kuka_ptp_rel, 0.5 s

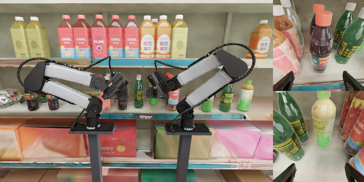R joints 61 48 12 -2 49 33, 220 -97 117, 91 9 -40, 7 -100 -5, 87. L joints -78 30 13 -31 -66 -48, 179 126 136, 95 -8 -30, -7 -100 5, 87. Camera -654 8 391, 96 1 -28, 1 -100 0

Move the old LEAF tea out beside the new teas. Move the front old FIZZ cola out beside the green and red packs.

R: PTP_REL {A1 -7.65, A2 17.48, A3 -3.31, A4 27.15, A5 -2.60, A6 -10.89}
R: GRIP(85.8)
L: GRIP(86.1)
